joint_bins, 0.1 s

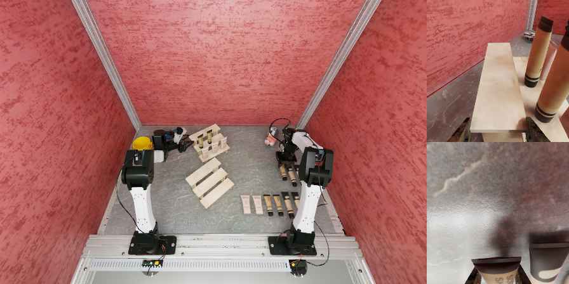R joints -8 131 104 -71 0 -5, 401 -360 29, -14 2 -99, -6 -100 -1, 32. L joints 2 124 70 33 56 19, 525 179 118, 54 -81 -20, -83 -55 -1, 51. Camera -120 50 894, 63 -1 -78, 0 -100 1

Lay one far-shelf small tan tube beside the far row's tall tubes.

128 128 128 128 128 128 59 128 128 128 128 128 128 117
